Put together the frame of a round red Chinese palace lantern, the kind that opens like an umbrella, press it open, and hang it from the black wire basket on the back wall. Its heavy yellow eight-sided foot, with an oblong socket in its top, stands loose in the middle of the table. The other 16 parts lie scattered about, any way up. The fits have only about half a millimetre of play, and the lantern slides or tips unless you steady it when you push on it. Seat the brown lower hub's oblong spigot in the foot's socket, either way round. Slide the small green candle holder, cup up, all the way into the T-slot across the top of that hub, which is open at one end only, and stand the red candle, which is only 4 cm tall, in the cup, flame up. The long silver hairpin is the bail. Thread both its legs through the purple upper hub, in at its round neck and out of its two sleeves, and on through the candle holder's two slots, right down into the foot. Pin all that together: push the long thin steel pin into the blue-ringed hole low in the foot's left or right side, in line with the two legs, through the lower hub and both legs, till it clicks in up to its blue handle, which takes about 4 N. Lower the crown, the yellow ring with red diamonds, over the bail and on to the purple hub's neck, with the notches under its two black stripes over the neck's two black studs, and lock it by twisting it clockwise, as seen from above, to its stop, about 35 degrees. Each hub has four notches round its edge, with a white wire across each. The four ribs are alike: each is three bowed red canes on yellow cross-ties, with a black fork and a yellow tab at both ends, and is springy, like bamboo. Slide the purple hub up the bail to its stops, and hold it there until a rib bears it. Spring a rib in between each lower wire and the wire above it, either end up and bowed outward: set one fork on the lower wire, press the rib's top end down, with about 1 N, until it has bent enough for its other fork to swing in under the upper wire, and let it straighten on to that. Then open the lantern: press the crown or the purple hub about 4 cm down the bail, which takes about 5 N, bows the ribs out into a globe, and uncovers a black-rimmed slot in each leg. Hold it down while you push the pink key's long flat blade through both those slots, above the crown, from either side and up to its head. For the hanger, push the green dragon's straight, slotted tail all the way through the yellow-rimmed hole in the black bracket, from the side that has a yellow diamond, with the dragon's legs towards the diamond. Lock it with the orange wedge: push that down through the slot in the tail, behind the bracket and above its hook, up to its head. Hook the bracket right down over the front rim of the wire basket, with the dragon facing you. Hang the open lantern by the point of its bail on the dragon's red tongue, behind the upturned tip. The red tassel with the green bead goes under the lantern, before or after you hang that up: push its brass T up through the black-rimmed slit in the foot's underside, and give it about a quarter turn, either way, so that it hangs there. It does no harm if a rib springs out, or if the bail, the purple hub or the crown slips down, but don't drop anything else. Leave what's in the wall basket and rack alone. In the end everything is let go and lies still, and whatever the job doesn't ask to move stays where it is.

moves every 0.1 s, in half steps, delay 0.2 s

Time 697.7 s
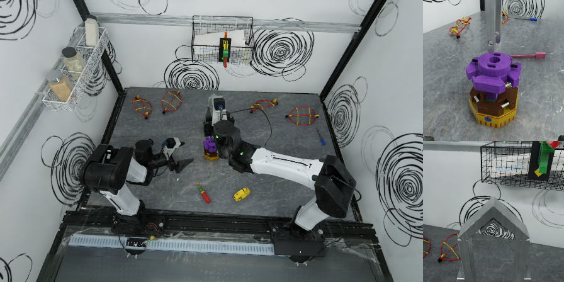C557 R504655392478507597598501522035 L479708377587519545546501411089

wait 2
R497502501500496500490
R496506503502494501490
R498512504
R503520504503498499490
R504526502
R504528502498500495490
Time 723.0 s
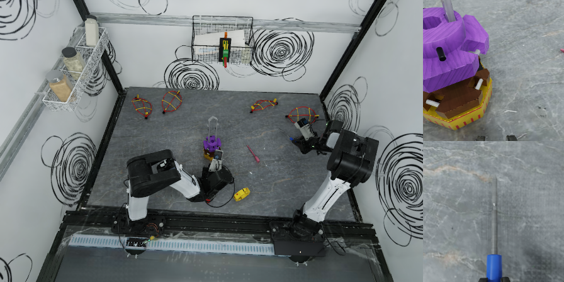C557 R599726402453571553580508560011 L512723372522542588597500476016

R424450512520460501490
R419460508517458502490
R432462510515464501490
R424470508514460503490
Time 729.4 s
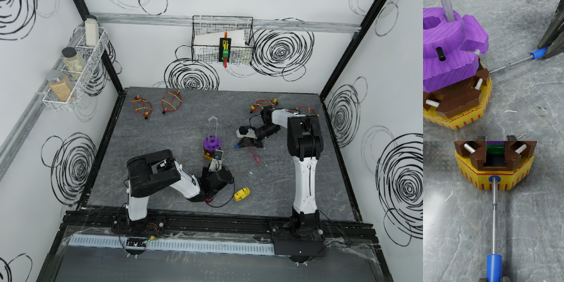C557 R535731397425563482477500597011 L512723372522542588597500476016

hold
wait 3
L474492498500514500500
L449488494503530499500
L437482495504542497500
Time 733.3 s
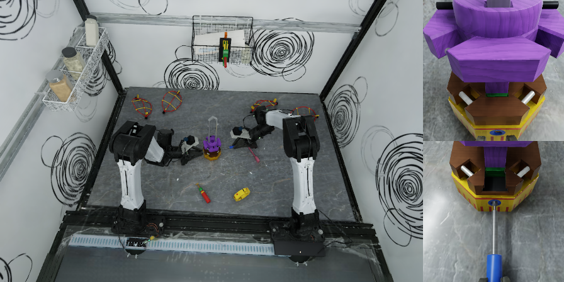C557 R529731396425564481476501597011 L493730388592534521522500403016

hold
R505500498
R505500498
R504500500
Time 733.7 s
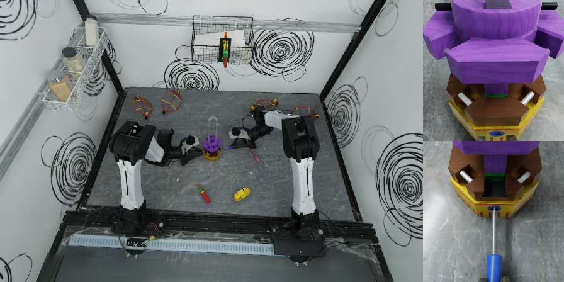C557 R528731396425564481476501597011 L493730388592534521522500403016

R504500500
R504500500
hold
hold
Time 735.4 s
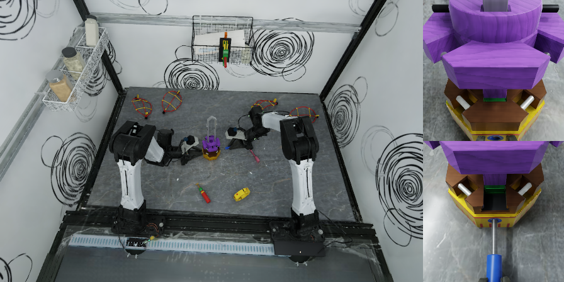C557 R523731395426565483479502598011 L493730388592534521522500403016

R467502494
R463502492
R463502490503494504490
R469502491503494504490
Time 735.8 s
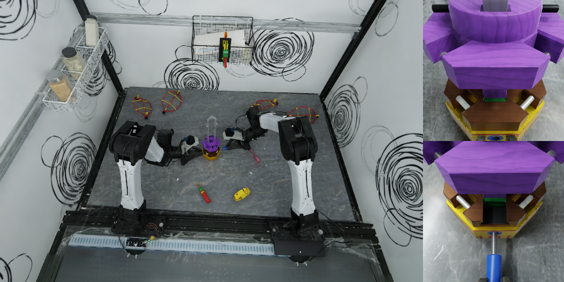C557 R521731395426565483479502598011 L493730388592534521523500403016

R477502493
R482502495
R482500495
R483502493
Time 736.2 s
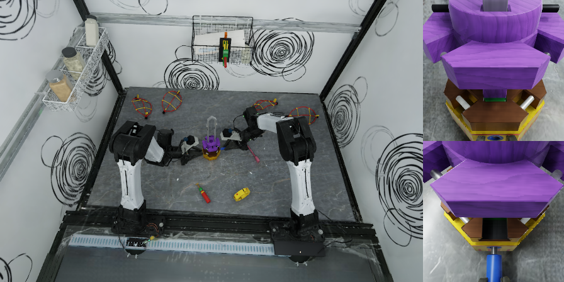C557 R519731394426565483478500597011 L493730388592534521523500403016

R483502493
R485502494
R491502495
R495502497
R495502497
R495502497
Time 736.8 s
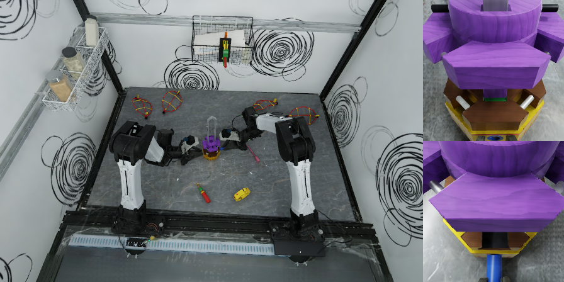C557 R518731394426565483477499597011 L493730388592534521522500403016

R495502497
R495502497
R495500497
R495500497
R495500497
R495500497
R495500497
R496500498499500502517
R496500498499500502517
R496502498497500501514
R516510508499504493500
R523512512499506493500
R521512511499506493500
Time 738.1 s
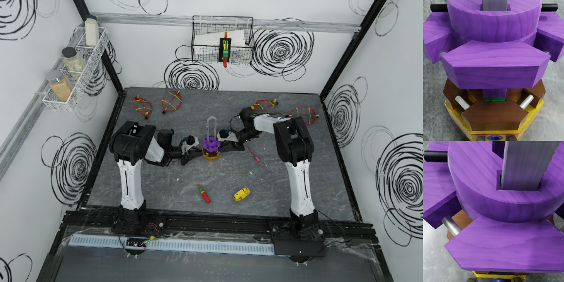C557 R514729392424562480474499597026 L493730388592534521522500403016

R518512509499504493500
R516512508499504493500
R514512507499504493500
R511508506501502494500
R505504503
hold
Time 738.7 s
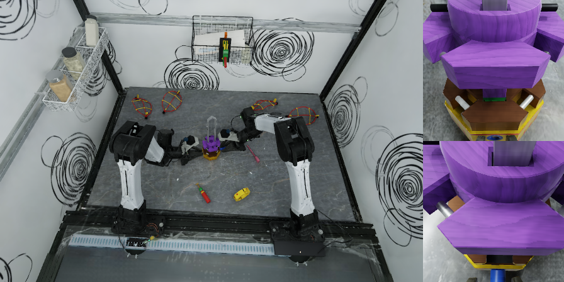C557 R516730393424563481476500597026 L493730388592534521522500403016

hold
hold
hold
R507492486496498500500 L491508486492502503500
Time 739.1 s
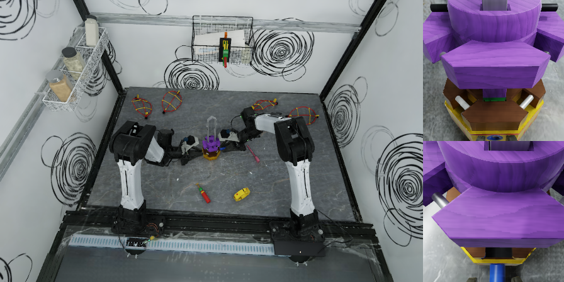C557 R516731393425564481476500597026 L493730388592534521522500403016

R517486475491494500500 L483516471484504505500
R522462493493502505500 L470510480481494506500
R523436516497512514500 L459496492484482505500
R521414533502520522500 L452480506488474505500
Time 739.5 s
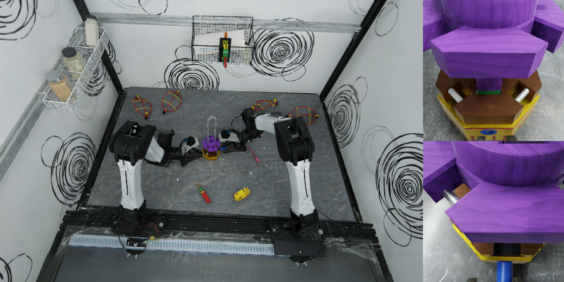C557 R518731392426564479476504597026 L492732386591538518522494403016

R508416529505516521500 L460476516494476503500
R501396516508514524500 L470478509491474504540
R499388502506514528500 L478484495486474506540
R503378495504516531500 L478484486482470509540
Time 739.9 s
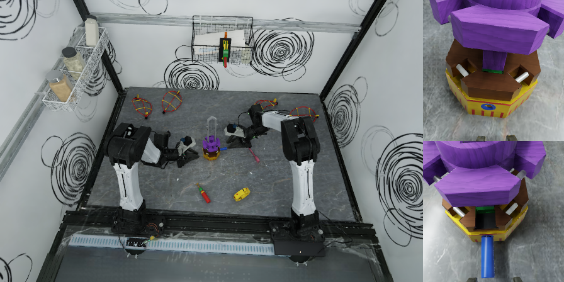C557 R523724397422561486485503599026 L488731386588541524531490405034

R501392494503512529500 L480480494487474507535
R505390496505512530500 L488482489485474508525
R505390491504512531500 L491488482480472508509
R507384486501512532500 L493490474478470509500
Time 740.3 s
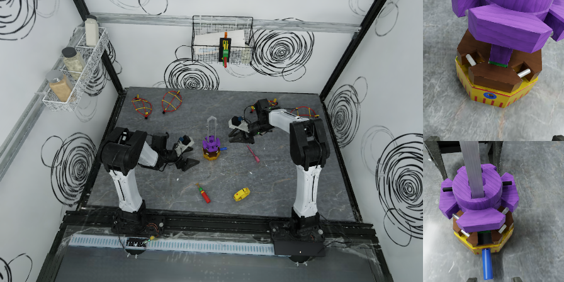C557 R524711397416553493492501600026 L485729384583546531542485411089

R504396488505510530500 L491490482483474507500
R505394487504508531500 L493490483482470509500
R507394479503506533500 L496490478479468510500
R510386476504506536500 L502486470477466510500
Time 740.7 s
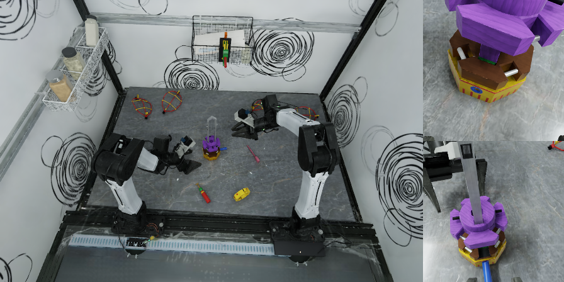C557 R525699396410545499500501600026 L486728380577553535552479417089

R508400480505504530500 L497490480483472507500
R507396474506502532500 L496494482480468508500
R507396470507500535500 L497498476477466510500
R510390463505500539500 L506490467476464512500
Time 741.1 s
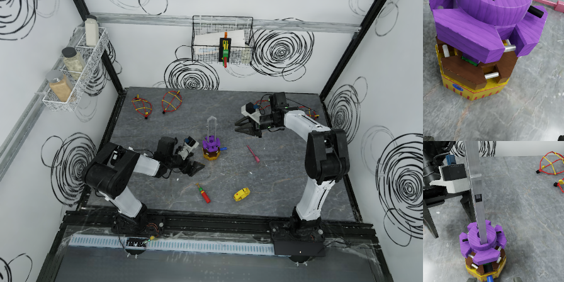C557 R527687395406534504505502600026 L489725376571559538561475425089

R509406469508498531500 L497494471473456513500
R506428476511496522500 L484506478469448516500
R500454482509494514500 L476510485467442517500
R499472484506496510500 L478504486468440517500
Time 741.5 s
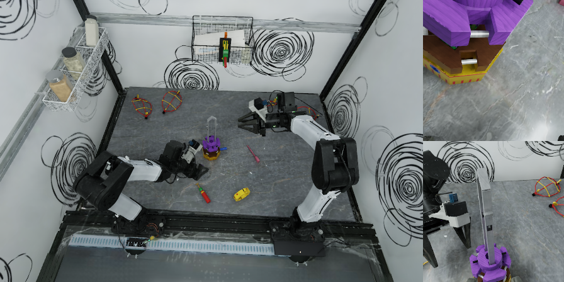C557 R529676392403522506507503600026 L492725368562569538572470437089

R501476485507496508500 L485494481469440516500
R501478485508496506500 L491490475471440517500
R501476485510496507500 L500484466469440516500
R500478487509496505500 L507480461468438517500
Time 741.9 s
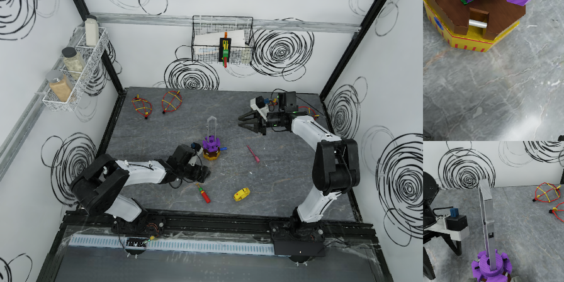C557 R529675391402520506507505600026 L493726362547580537586469459089

R500484491507496504500 L514478455466438518500
R499492497 L516484452465438520500
L511490449463440524500
L508490450465442525500
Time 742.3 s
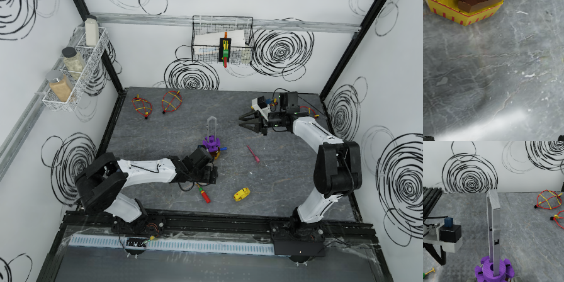C557 R529673389402517504505502600026 L502722354534588532594470484089

L511488452467444524500
L517486450469446525500
L524486454472452524500
L531484458473456522500
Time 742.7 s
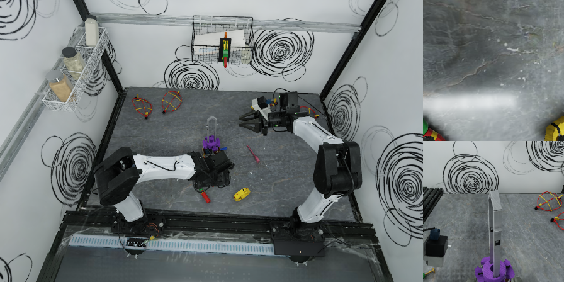C557 R529672389402517504504501600026 L510719346520595522597477509089

L528484463476462519500
L531486462476464519500
L535486458476466519500
L537488458476468519500
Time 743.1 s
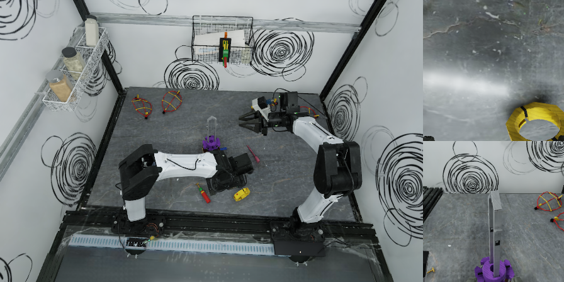C557 R529672389402517504504501600026 L521716340512598513595484527089

L531490462477470518500
L517492466479472518500
L508492472482476518500
L501494476485478517500
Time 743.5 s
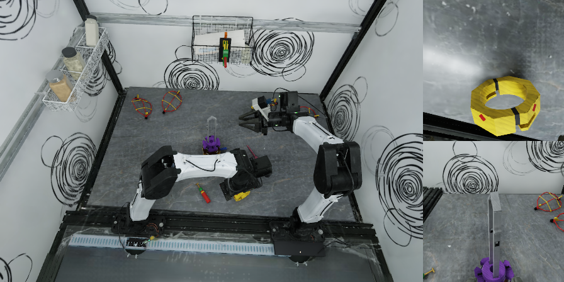C557 R529672389402517504504501600026 L533715335508600505592491539089

L497496480487482516500
L489498487493486514500
L487498491494490512500
L488498494495492513500
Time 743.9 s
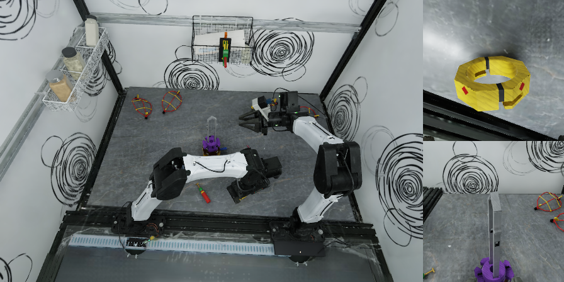C557 R529672389402517504504501600026 L537714332506600499589495546089

L494498495496492512500
L494500495496492512500
L491500495497494510500
L493500501498496508500
